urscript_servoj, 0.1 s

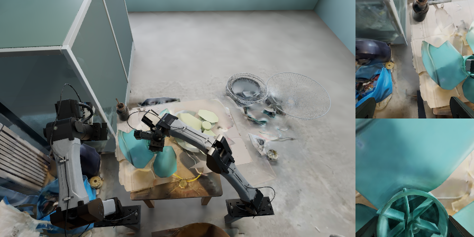R joints 52 138 132 -65 -7 -31, 314 133 104, 10 33 -94, 99 -10 7, 78. L joints 12 76 97 -83 5 11, 273 354 305, 47 1 -88, 1 -100 0, 92. Camera -142 31 987, 56 -3 -83, -6 -100 -1
servoj([0.9094, 2.4032, 2.3004, -1.1422, -0.1277, -0.5485]) # right
rq_move(41) # right
servoj([0.2107, 1.3288, 1.6945, -1.4537, 0.0924, 0.1869]) # left
rq_move(0) # left

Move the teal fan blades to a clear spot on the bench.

servoj([0.9553, 2.4549, 2.3838, -1.1382, -0.1936, -0.5710]) # right
rq_move(153) # right
